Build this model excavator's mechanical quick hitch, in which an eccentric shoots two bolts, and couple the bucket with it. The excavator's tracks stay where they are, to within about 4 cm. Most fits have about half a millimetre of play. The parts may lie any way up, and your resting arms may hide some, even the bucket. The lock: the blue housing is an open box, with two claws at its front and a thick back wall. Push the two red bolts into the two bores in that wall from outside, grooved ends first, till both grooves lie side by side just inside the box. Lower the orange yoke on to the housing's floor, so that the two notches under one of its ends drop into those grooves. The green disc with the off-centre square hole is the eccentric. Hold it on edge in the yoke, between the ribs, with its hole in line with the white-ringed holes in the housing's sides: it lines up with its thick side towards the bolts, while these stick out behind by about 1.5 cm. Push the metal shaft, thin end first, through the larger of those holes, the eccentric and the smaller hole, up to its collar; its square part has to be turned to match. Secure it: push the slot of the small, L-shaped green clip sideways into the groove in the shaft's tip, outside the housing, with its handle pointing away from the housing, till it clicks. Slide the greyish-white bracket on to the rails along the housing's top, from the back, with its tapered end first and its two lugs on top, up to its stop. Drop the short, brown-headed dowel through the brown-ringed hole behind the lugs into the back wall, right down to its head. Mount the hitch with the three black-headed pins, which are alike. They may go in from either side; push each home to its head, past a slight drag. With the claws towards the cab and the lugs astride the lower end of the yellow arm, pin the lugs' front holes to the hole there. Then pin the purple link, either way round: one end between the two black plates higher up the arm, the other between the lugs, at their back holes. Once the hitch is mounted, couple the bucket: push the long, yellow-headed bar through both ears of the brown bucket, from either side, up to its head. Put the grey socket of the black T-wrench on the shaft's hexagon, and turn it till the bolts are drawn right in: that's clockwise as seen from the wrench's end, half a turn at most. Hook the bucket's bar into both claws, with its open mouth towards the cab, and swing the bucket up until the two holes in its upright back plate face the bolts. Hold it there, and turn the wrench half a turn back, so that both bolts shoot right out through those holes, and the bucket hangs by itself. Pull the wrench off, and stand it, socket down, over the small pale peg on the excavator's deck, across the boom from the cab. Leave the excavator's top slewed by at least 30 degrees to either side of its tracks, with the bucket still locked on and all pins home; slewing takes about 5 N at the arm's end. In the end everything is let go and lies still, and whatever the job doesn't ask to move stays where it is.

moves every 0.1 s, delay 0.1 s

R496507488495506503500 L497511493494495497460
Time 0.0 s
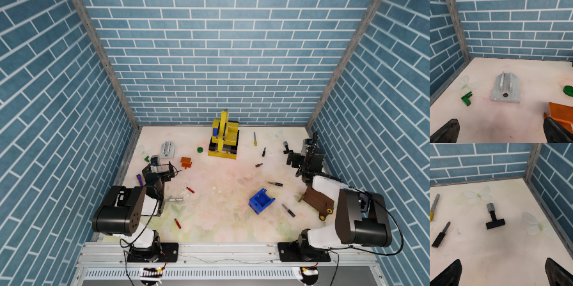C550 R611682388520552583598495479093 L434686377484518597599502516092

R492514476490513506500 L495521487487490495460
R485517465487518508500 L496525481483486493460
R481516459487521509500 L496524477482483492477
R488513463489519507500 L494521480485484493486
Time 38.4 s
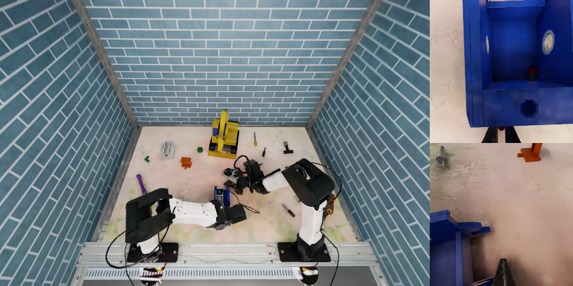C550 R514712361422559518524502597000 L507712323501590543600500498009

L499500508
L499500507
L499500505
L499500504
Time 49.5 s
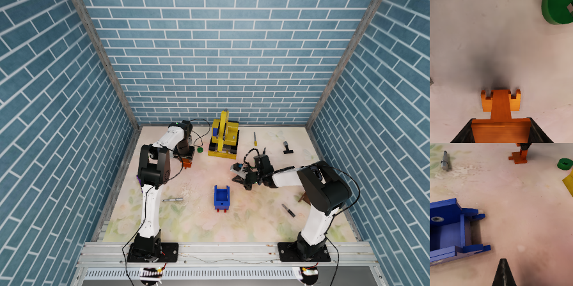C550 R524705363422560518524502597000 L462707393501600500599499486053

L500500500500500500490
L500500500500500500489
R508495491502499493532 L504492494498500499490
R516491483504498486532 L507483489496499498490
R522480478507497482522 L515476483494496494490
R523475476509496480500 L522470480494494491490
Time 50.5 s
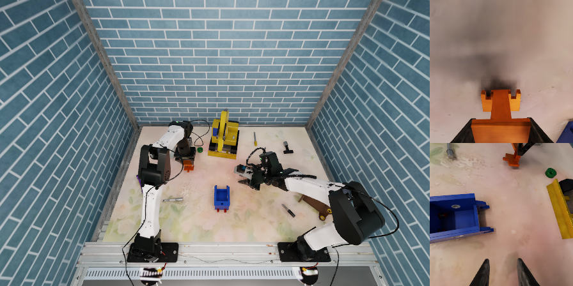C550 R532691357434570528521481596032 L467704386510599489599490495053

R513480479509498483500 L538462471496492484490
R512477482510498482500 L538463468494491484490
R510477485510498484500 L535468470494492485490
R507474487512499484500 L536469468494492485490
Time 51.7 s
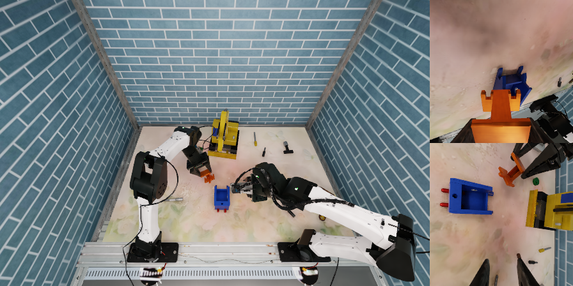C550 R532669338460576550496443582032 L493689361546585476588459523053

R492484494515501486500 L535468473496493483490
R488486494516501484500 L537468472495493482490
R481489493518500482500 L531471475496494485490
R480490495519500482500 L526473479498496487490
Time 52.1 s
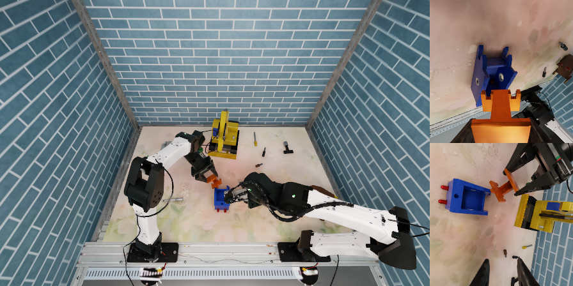C550 R527665333466573559483433573032 L501685352557578474581452533053

R480493500520501482500 L517477490500497490490
R479495503521500482500 L512481494501499492490
R477499507521499482500 L509483497502500494490
R475501509522498482500 L508484496502501494490
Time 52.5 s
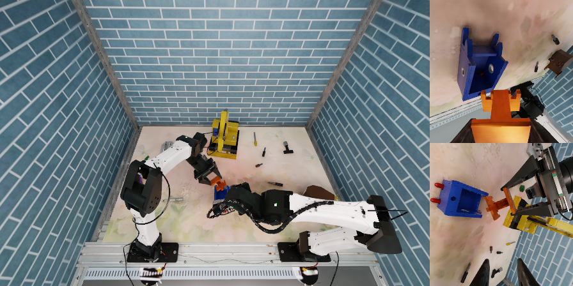C550 R519665331476567570467427560032 L505682349562574474577448537053

R473502513522498483500 L507484496502501495490
R473503515522497483500 L507484496502501495490
R480498514517498488500 L506486496502501496490
R483498515515499490500 L504489497502501496490
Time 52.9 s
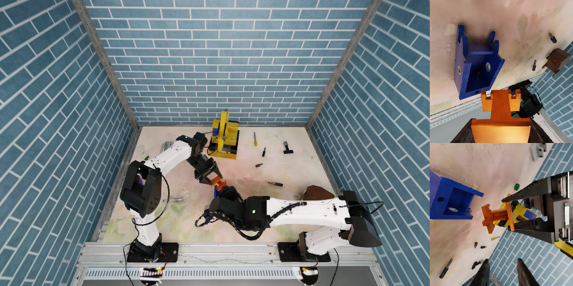C550 R512670333484559580451425545032 L506681349563573475576447537053

R485497515514499491500 L502494499
R485501515513500491500
R489502513510500492500
R491501512509500493500 L500502501
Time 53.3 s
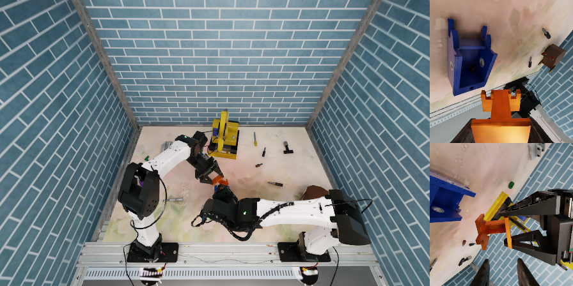C550 R508671336486551585444426536032 L507678348566571475575444536053

R493500511508500494500 L499502501
R493503511508501493500 L499502501
R495506511508501492500 L499502501
R497506510507502492500
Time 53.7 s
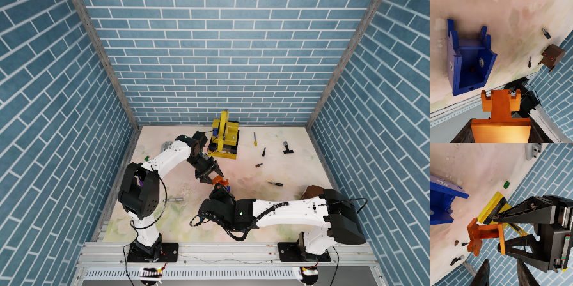C550 R506671338486547587441426531032 L507678348566571475575444536053

R499506509506502493500
R500507509505502493500
R501507508504502494500
R502507506504502495500
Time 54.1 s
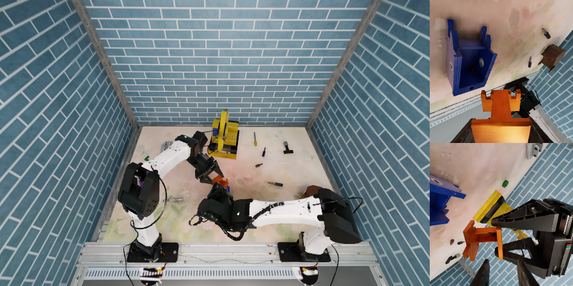C550 R505672339487545588438427528032 L507678348566571475575444536053

R502506505503502495500
R503506505503502495500
R503506504503502495500
R502506504503502496500
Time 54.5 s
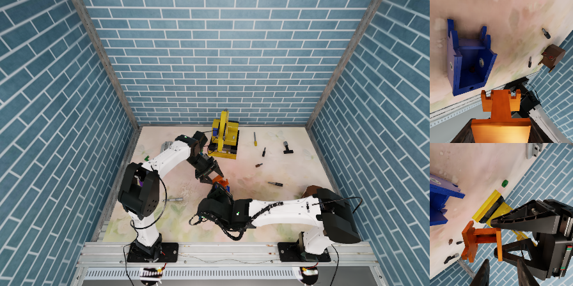C550 R505672340487544589437427527032 L507678348566571475575444536053

R502506504502502496500
R502504503501502497500
R502501502
hold
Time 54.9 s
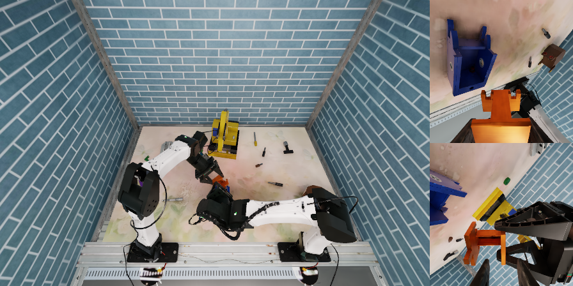C550 R505674341491543590435429527032 L507678348566571475575444535053

hold
hold
hold
R499498499
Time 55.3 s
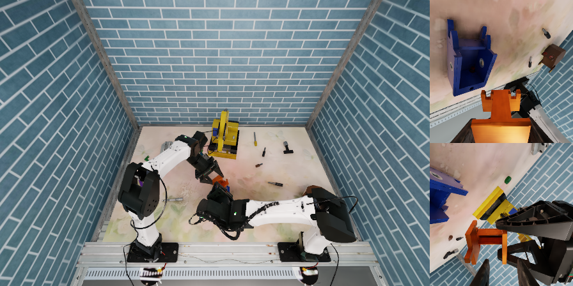C550 R506674341491543590434429527032 L507678348566571475575444535053

R498498500
R498498500
R498498500
hold
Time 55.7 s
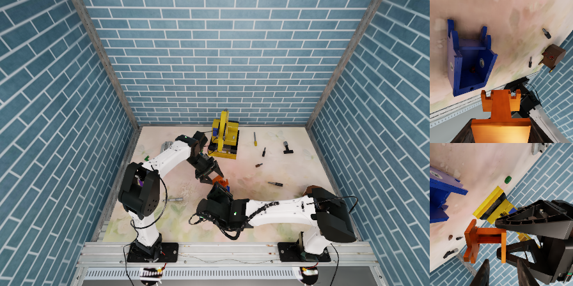C550 R506674341492543590434430527032 L507678348565571475575444535053

hold
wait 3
R499501503
R498502506
R497505510500499501500
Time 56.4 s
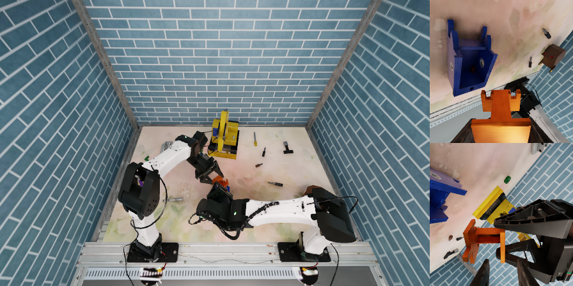C550 R505673341492542590435429528032 L507678348565571475575444535053

R496507513
R496508511
R497511508499497498500
R498513506499497498500
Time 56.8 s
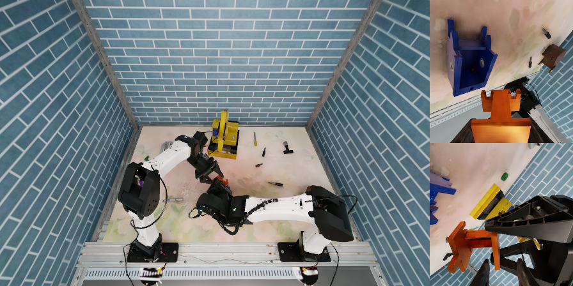C550 R505673345492541591438427528032 L507678348565571475575444535053

R498514506498497497500
R499514506498497497500
R499513505498497497500
R500512503498497497500
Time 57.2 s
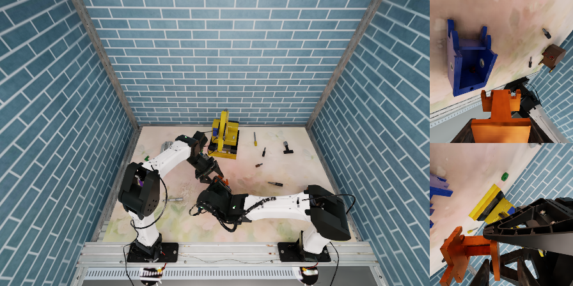C550 R505674348492541591438427528032 L507678348565571475575444535053

R500512501498497497500
R500512499498497497500
R500511499498497497500
R500511498498497497500
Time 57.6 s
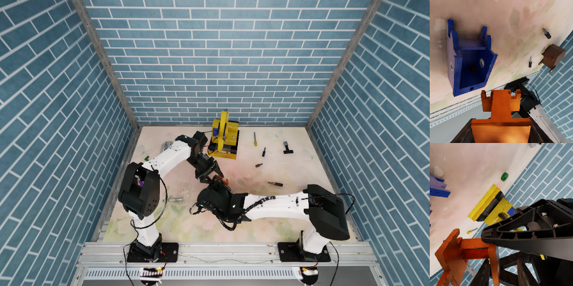C550 R504674349492541591438427528032 L507678348565571475575444535053

R501511498498498497500
R501509499498498497500
R500505499
hold
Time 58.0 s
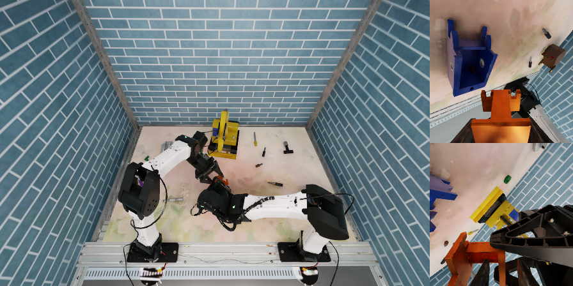C550 R505677348492542590436429528032 L507678348565571475575444535053

hold
hold
R500500500501500501469
R500500500501500501469
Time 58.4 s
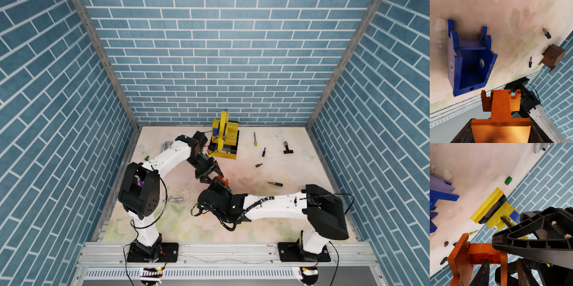C550 R505677348491543590435429528023 L507678348565571475575444535053

R500499500500500500487
R501499500500500500495
R501499500500500500495
R501499500500500499495
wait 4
L501499499500500500523
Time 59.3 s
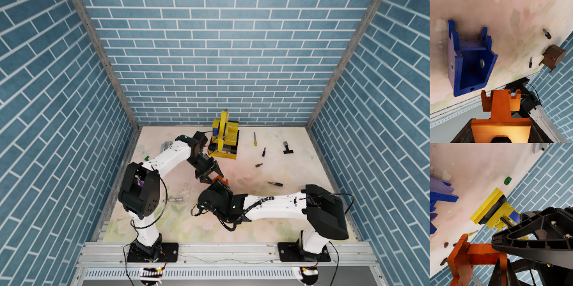C550 R504677348491543590436428527006 L507679348565572475575444535053

L500499499500500500523
L500499500500500500517
R499497500
R498497500
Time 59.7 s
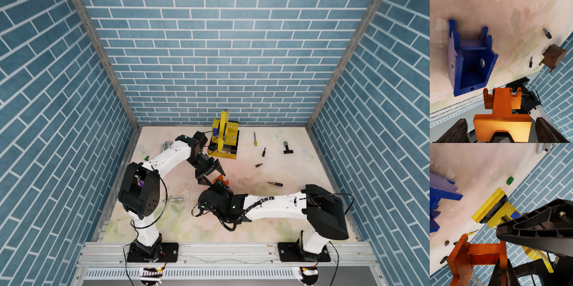C550 R505678348492543590434430528006 L507679348565572475575444535075

R498497501
R499498500 L493493500499500500500
R499499500 L485487500498501501500
R502502498497502502495 L476480506499499501500
R505506497494504502495 L469477514500496500500
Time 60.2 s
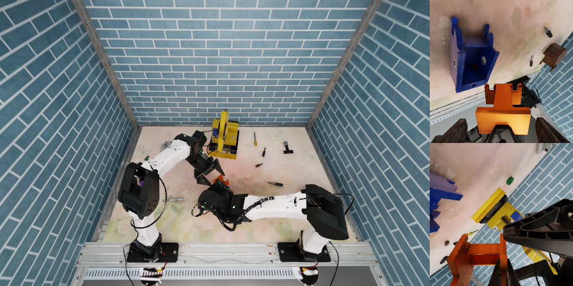C550 R505678348492543590434430528006 L505676348565572474575445535075

R507508496490506502495 L464485518500492500500
R506507496487509504495 L462491519499490500500
R507508496486510504495 L464496518499489500500
R508510496484511503495 L464496520500488500500
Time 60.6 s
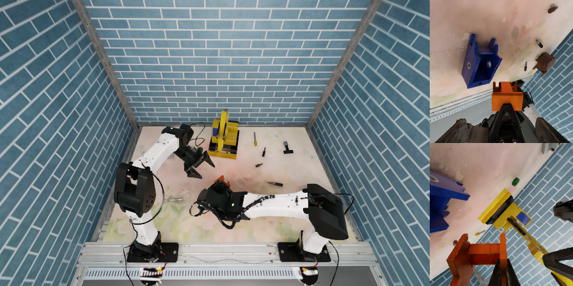C550 R506678347495550586437431536006 L494672355567572481571445543075

R510512495483511502495 L464496522501487500500
R509511495483511502495 L465496522501487500500
R509509494481512503495 L471497519501489500500
R508507493479513504495 L476498515501491500500
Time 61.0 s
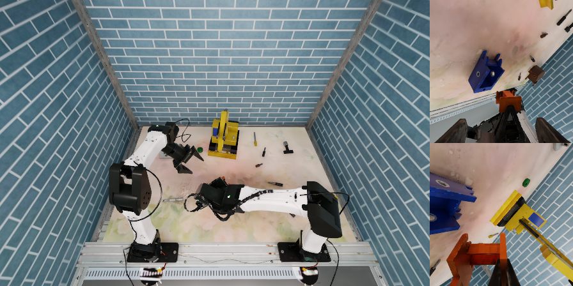C550 R507679347500562578444435551006 L482671362569572491564445553075

R508506493477515504495 L486499509500495500500
R509505492476515504495 L493499506
R509507491476515504495 L497499503
R510509489475515503495 L498500502
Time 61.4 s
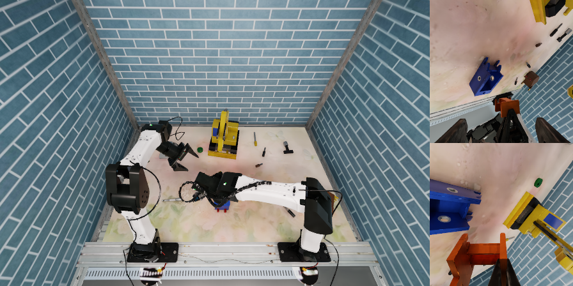C550 R507677347504576565456443569006 L478671365569572496561444556075

R509510489475515503495 L498501501
R508511488474515504495 L498501501
R507513488474515505495 L499501501
R506515488474515505495 L499501501
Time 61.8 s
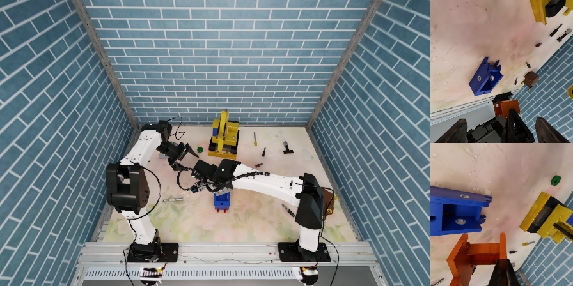C550 R507676347506588547470456585006 L478671365569572495561444556075

R504519489475514505495
R503521489475514505495
R503525490475514505495
R503527491476514505495
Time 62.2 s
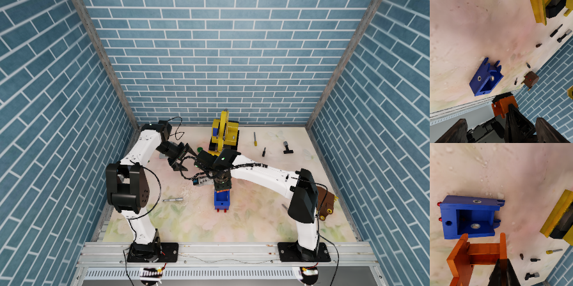C550 R509680348505596528485473595006 L478671365569572495561444556075

R502528491478513505495
R502526490481511504495
R501524490483509503495
R500519489487506502495
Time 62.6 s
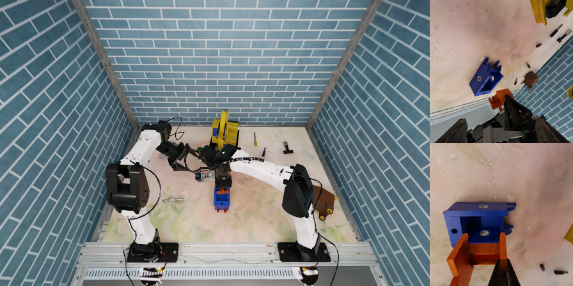C550 R510686349502599511497489599006 L478671365569572495561444556075

R501519490489505500495
R501519490491504499495
R502519491492504499495
R503520492492504499495
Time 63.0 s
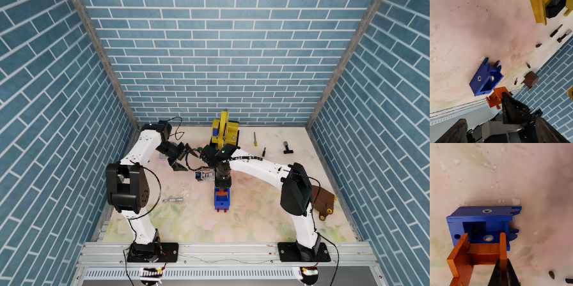C550 R509689348500600506500494600006 L478671365569572495561444556075

R504518493493503499495
R504517493493503499495
R504516493494502498495
R503514492494502498495
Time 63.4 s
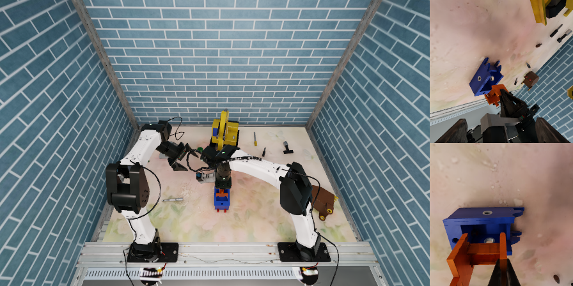C550 R510692348500600504502496600006 L478671365569572495561444556075

R503512492494502498495
R503512492494502498495
R503511492494502498495
R503511492494502498495
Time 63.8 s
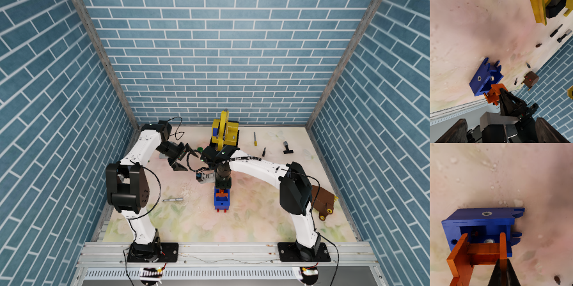C550 R510693348500600503502497600006 L478671365569572495561444556075

R504510493495502498495
R504506494496501498495
R503501496
R501499498
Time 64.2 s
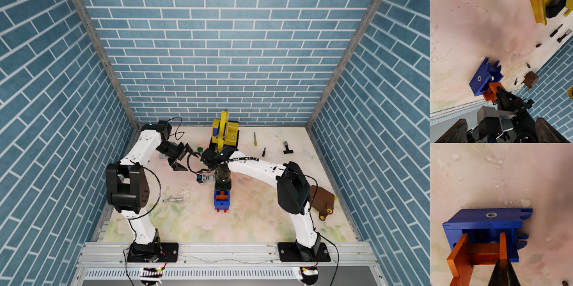C550 R510695346501600499503501600006 L478671365569572495561444556075

hold
hold
R499498501
R499498502
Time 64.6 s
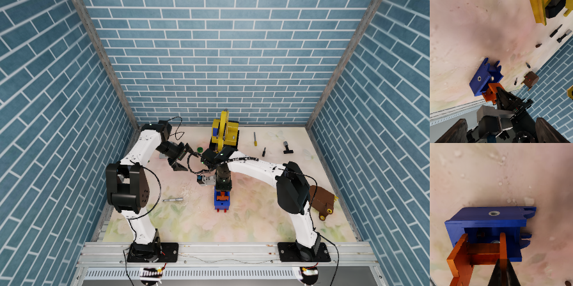C550 R511696346502600498503502600006 L478671365569572496561444556075

R498498502
R498498502
R499498502
hold
hold
